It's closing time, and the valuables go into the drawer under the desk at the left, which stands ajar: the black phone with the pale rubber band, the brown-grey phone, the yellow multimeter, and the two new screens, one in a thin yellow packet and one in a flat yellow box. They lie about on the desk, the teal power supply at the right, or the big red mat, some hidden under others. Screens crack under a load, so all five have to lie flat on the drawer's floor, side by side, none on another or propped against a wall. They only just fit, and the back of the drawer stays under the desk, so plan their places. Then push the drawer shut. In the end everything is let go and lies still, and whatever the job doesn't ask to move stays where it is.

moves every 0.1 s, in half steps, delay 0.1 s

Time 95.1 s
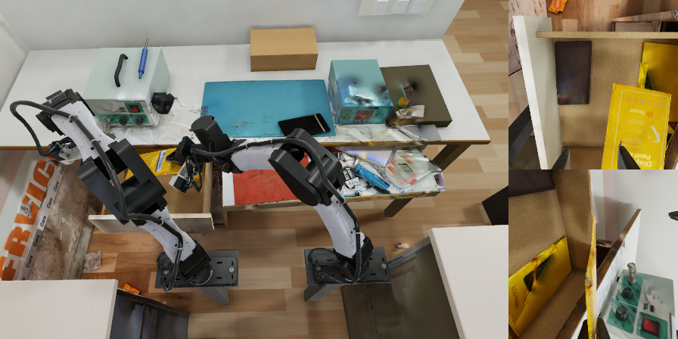C561 R428695365410542511459410510003 L398683348497600500498500600033

R467518490500488498497
R465520490500488498497
R470524488498488496497
R472520487498488496497
R472518487500488498497
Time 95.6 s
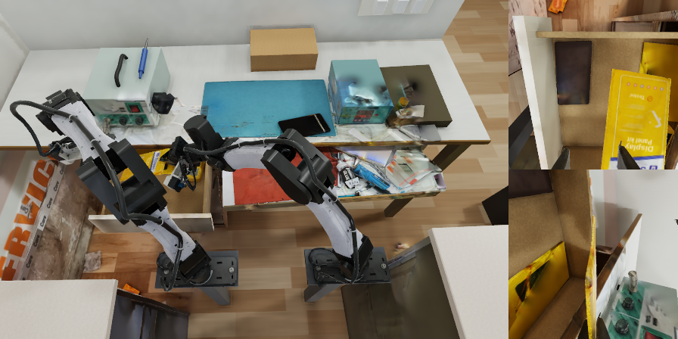C561 R424697366410543508457410510003 L398683348497600500498500600033

R472516487500488498497
R474520487500488498497
R480518486498490498497
R484516486498492498497
R488514485498492498497
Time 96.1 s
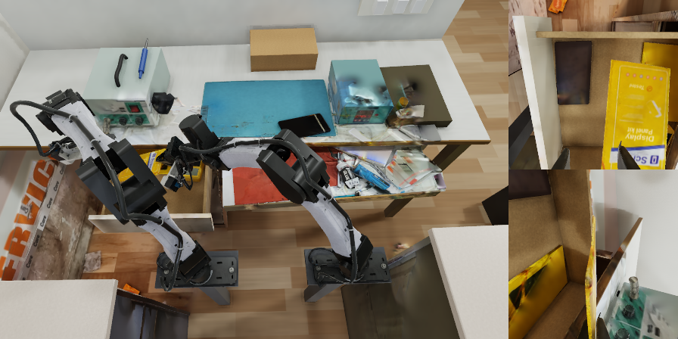C561 R421698366410543506458410508003 L398683348497600500498500600033

R488512485498492498497
R490514487498492498497
R490514487498492498497
R493512489500494498497
R495508493
R498500496
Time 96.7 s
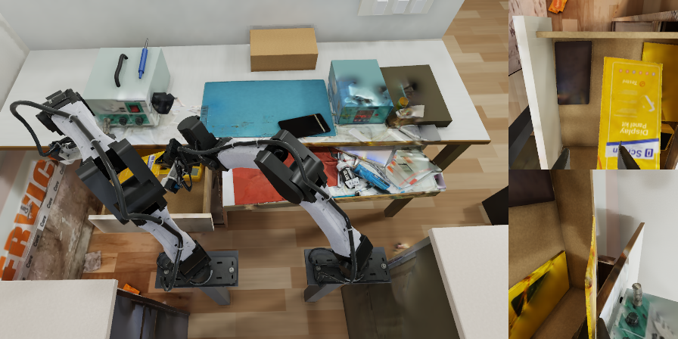C561 R420700364410544503456410508003 L398683348497600500498500600033

hold
hold
hold
R492524499500498496497
R484550498499496492497
R483576496499496490497
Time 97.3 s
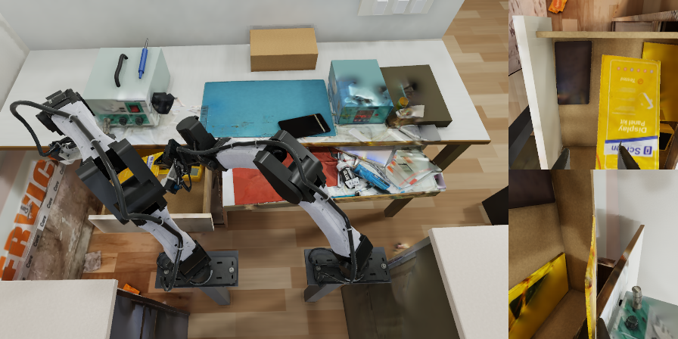C561 R418703365411545502455411507003 L398683348497600500498500600033

R487588494499498488497
R492578497499500490497
R492562501
R495546507
R497538508
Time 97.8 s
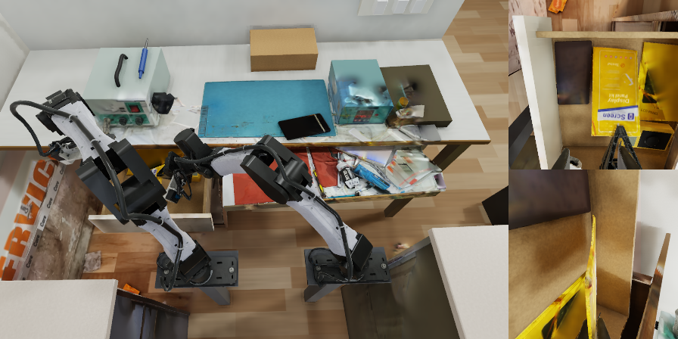C561 R417718363413550498450414508003 L398683348497600500498500600033

R499524508
R501512508
R503510506
R503510506
R501516508502504486497
R499522510503504473497
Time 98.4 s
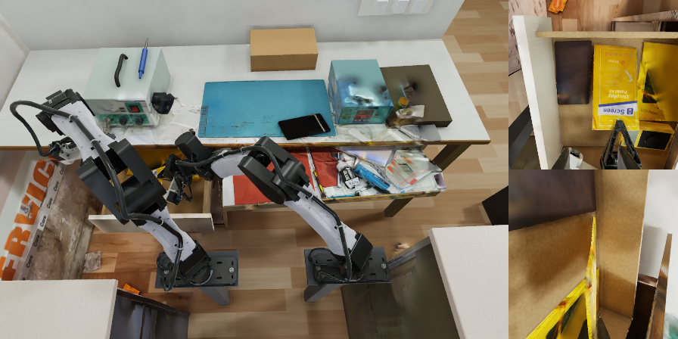C561 R416719363414550498450414507003 L398683348497600500498500600033

R501538508502504464530
R505562505503504457530
R511578505503504457539
R511566509506504463521
R514540512508504469511
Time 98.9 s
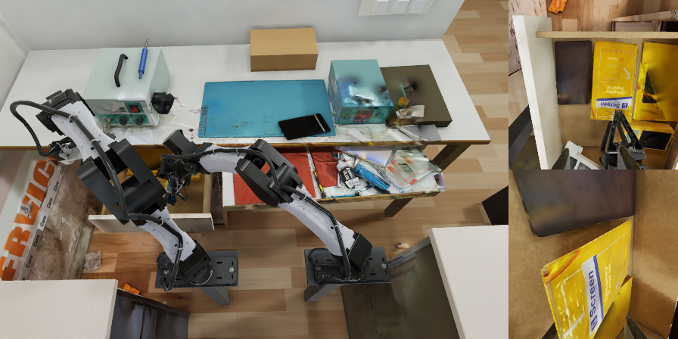C561 R417729362431572495428432510053 L398683348497600500498500600033

R520524514509504471500
R522506513509502473500
R522496513507502475500
R517476510508502481500
R513462506506502485500
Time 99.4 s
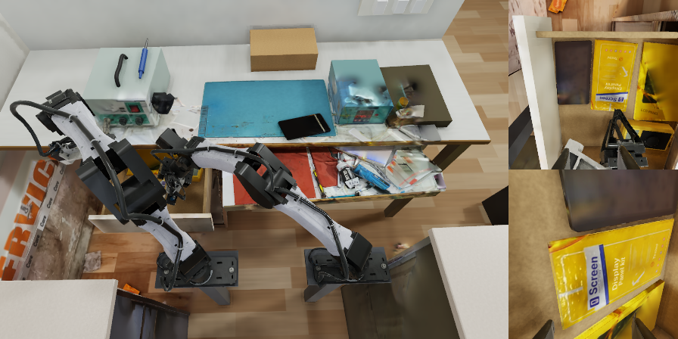C561 R421728363445584496416446509054 L398683348497600500498500600033

R506446501505502491500
R500430502505502495500
R512424499506502497500
R520414500506504501500
R546414494506508503500
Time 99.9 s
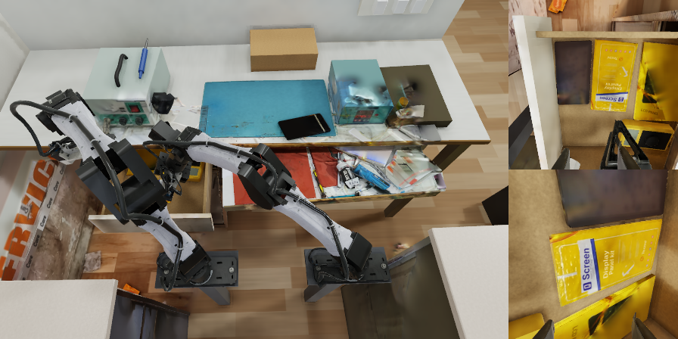C561 R423721361450587495414451509054 L398683348497600500498500600033

R564404494507512507500
R571400501510516513500
R573408503508518515500
R582422508508520515500
R588432513506522513500
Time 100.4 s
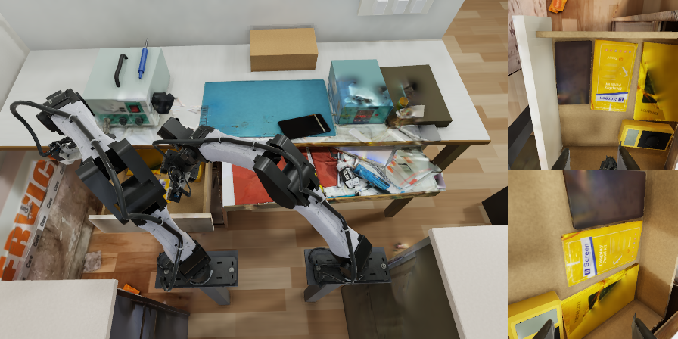C561 R433707357443582501418443510054 L398683348497600500498500600033

R588434513504524514500
R586430512506522515500
R586430510506522515500
R586432508504522516500
R563450508503518512500
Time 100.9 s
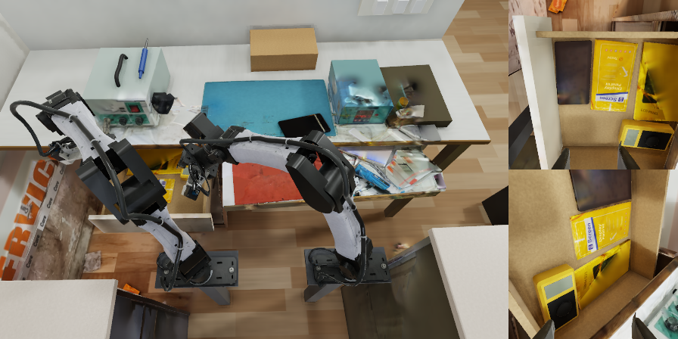C561 R447696357436576510426435515054 L398683348497600500498500600033

R541468509501514506500
R525486507498510502500
R523492507498508502500
R523492507498508502500
R523492507500508500500
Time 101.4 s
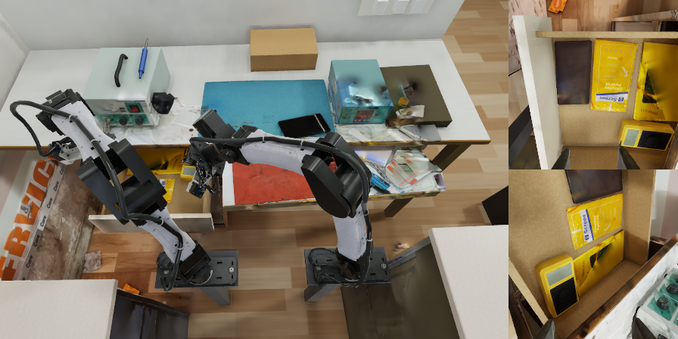C561 R450694358434575512427433517054 L398683348497600500498500600033

R517486506500506502500
R509484505
R506492503
R504500502
R502504502
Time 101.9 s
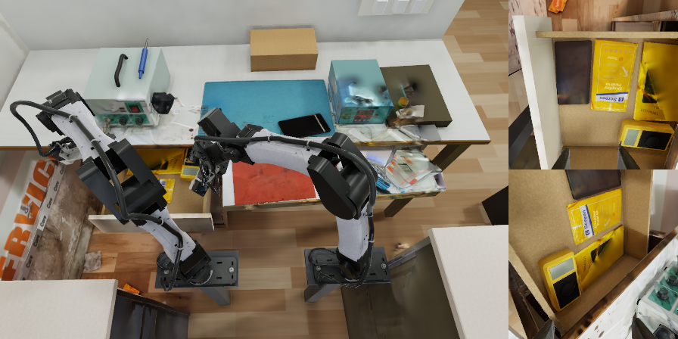C561 R452692358434574514429433519054 L398683348497600500498500600033

hold
hold
R529494503500512504500 L523498509500516502500
R555488505499526506500 L544496517503532506500
R577482507497536508500 L563492521503544508506
R580474510495540511500 L566478528510550513506
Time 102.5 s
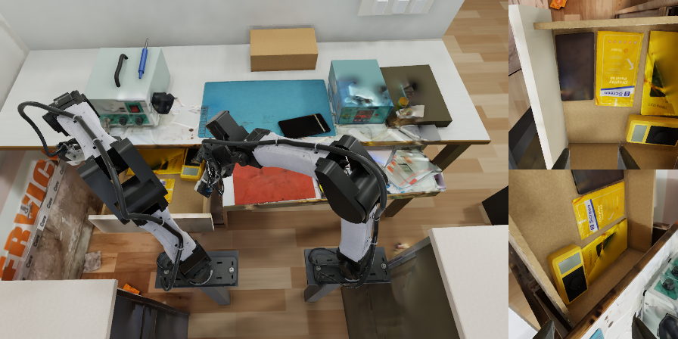C561 R459691359433572521433430526054 L404686349499600497509503600035

R582480508493540511500 L564474530512552515507
R580484508493542511500 L562476529510552515500
R580488508493542509500 L562480527508554515505
R580488510493542509500 L562482527508554515500
R580486512493542511500 L559482525508552515505
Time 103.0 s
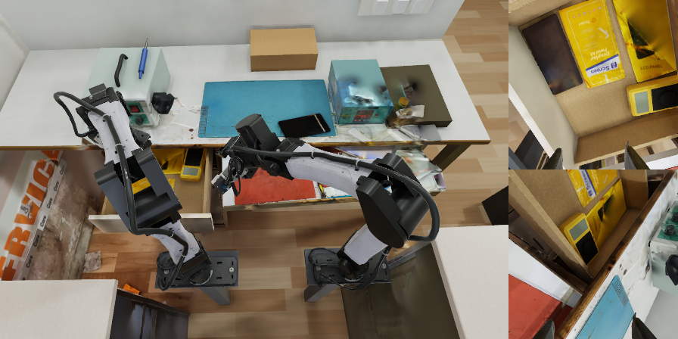C561 R476686360436567537448426543054 L418684354495600503542499591044

R582486512493542511500 L559482525508552517500
R582486510493542511500 L557484525508552517506
R580488510493542511500 L559484525510552515505
R582490508493542511500 L560484527512552513507
R584492508491542511500 L562484527511552511505
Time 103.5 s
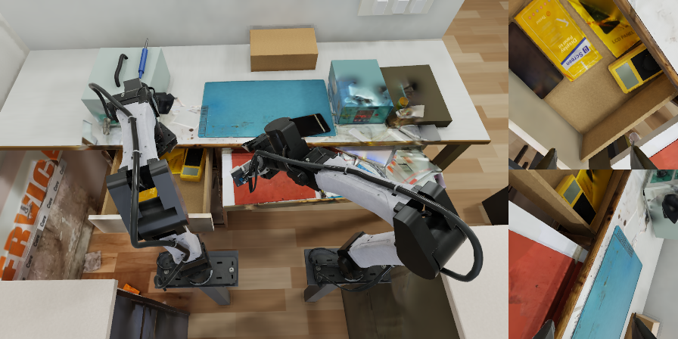C561 R493680362442562553469423555054 L431684359493599509570499571054

R585494506491542509500 L564484527513552508507
R583496506491542509500 L566486528513552506505
R583496506491542509500 L568486528513554505507
R584498508491542509500 L570486530515554504505
R586496508491542509500 L572486530514554502507
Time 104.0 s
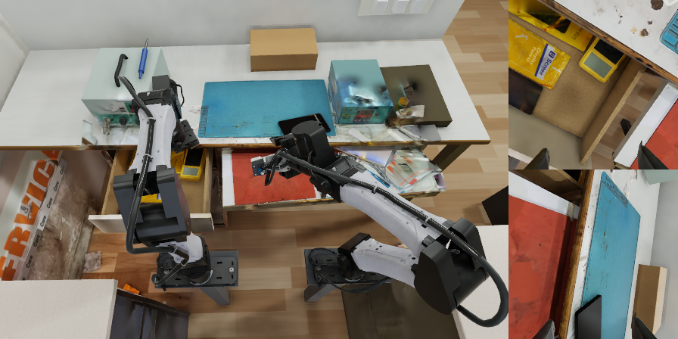C561 R511676363454559566492423563054 L443684364494598516590499544064

R585498506491542511500 L576486529514554502505
R583498506492542513500 L576486529514554500507
R583498504492542517500 L578488527514556500505
R583500504492542519500 L578490527514556500507
R581500502491540521500 L578492527512556501505
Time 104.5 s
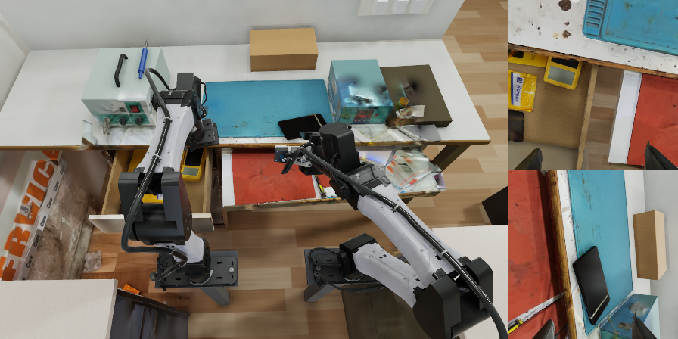C561 R529672365469556577519424562054 L457683370500597524599498511076

R579502502491540521505 L578494527510556501507
R577502501491538523505 L578496531510556499505
R574502499491538525500 L581496534512556499507
R572502499491536525500 L583490538514556498506
R568502500493534527500 L584484542514556498507
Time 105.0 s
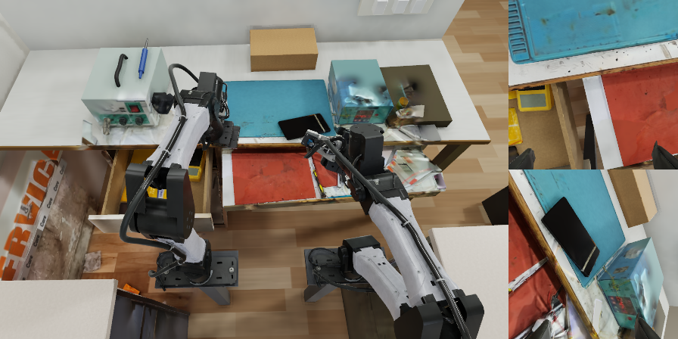C561 R549670366488554583548429552059 L471686373508597524597498477087

R569500502493534527500 L586480546516556498505
R567498502493532527505 L589478550517554494500
R567496502493532529505 L595478549517554492500
R567488506497532529500 L597478551515552490500
R567478508499534528500 L601480548515552488500
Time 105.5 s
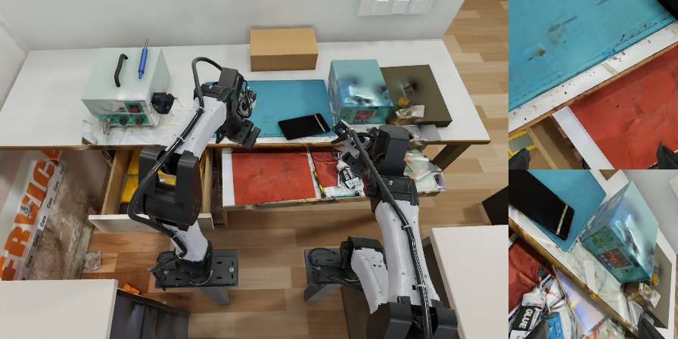C561 R567670365505555584571439536063 L485687380517596523585498447091

R568474510499534528500 L603480548515552488500
R568478512499534528500 L603480548514552486500
R570478512499534528505 L603480548514552486500
R572478511499534528505 L602482546514550486500
R574478513501534526500 L604484542514550486500
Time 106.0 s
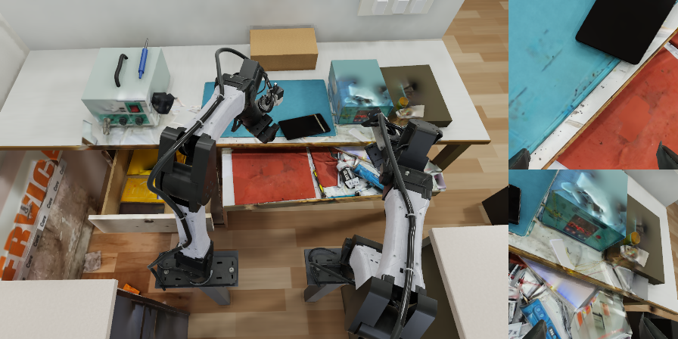C561 R585668366520558579587452514068 L502688389529594519565496424091

R574476513501534526500 L604484540512552486500
R546482513502522520500 L599484534512550486500
R518486512502510514500 L588484530511544489500
R499490512501500508500 L577484523511538489500
R499490512 L558480517509528489500
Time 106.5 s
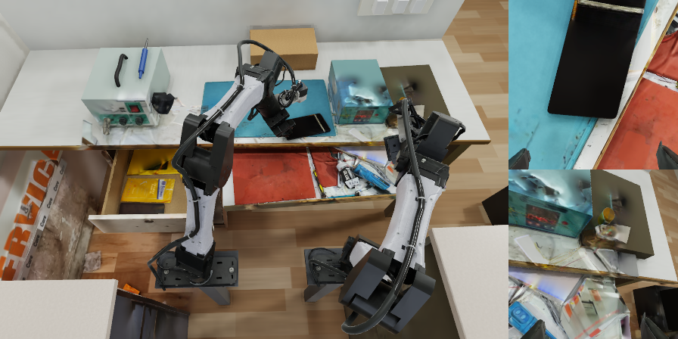C561 R594666366527560576592461498068 L517690395537592513542496409091

R499492512 L550480514507524491500
R499492512 L548480514507522491500
R499494510 L550482516509520491500
R499496506 L548486512507518491500
L543486509505518491500
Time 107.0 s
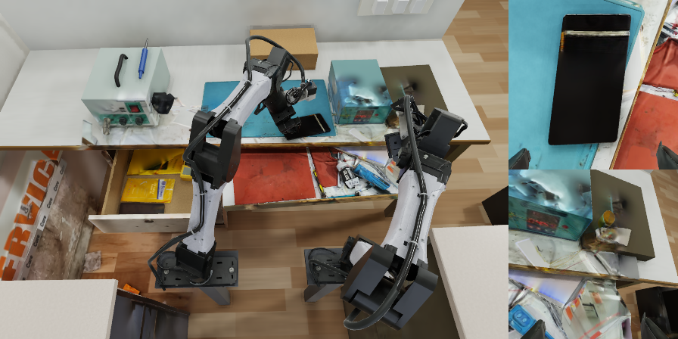C561 R594665367525560576592462499068 L522690398540591511533497406091

L541484509505516491500
L542486511507516491500
L541484509507516491500
L537484506505512491500
L531484504505510493500
